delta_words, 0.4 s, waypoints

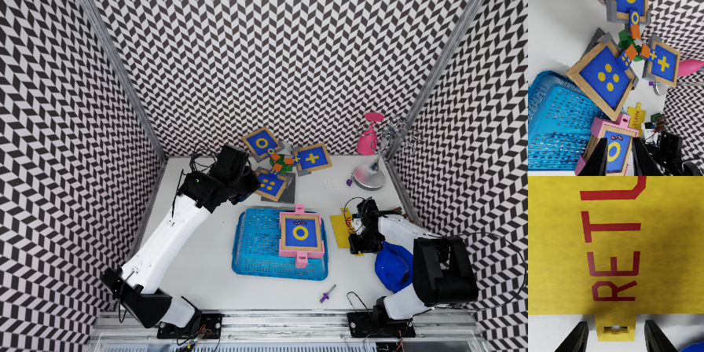R 352 892 349, 1 100 -1, 100 -1 7, 51. L -39 584 437, 37 73 58, 74 -61 29, 24. Camera 905, -1 78 63, 100 1 0

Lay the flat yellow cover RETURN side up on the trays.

R down 1 near 2 tipaway 0 close 41 L right 0 tipaway 0 close 1
